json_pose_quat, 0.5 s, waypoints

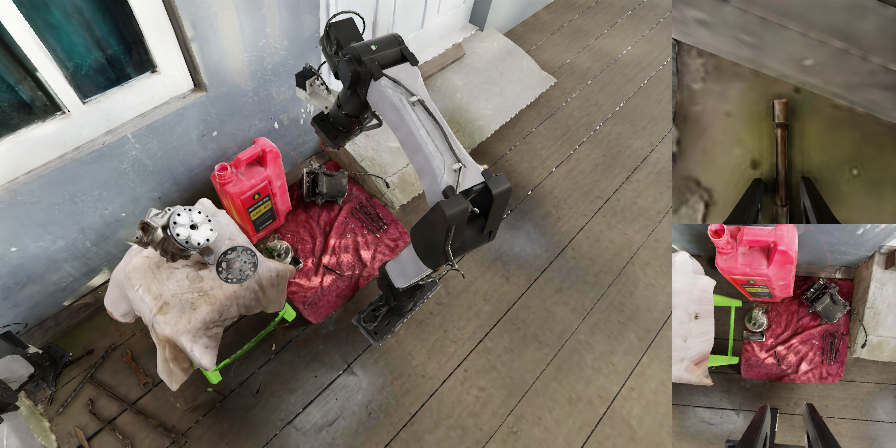R 274 -344 487, 41 5 -91, 7 -100 -2, 25. L 517 427 10, 45 17 -87, 35 -94 -1, 29. Camera -120 -17 1014, 39 -34 -85, -66 -75 -1
{"right": {"position": [0.274, -0.344, 0.487], "rotation": [0.017, -0.977, -0.034, -0.212], "gripper": 0.025}, "left": {"position": [0.517, 0.427, 0.010], "rotation": [0.047, -0.953, -0.170, -0.246], "gripper": 0.029}}

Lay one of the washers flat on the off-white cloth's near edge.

{"right": {"position": [0.275, -0.358, 0.417], "rotation": [0.029, -0.972, -0.144, -0.181], "gripper": 0.016}, "left": {"position": [0.507, 0.423, 0.055], "rotation": [0.043, -0.955, -0.167, -0.241], "gripper": 0.030}}
